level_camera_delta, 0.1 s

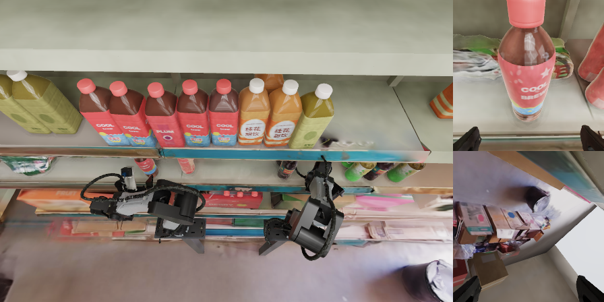R 445 911 282, 65 74 -17, 70 -49 52, 92. L -359 838 364, 2 40 92, 100 -1 -2, 93. Camera 1297, 0 86 51, 100 0 0

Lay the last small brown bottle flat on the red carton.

R500500500500500500501 L498508520497499502500
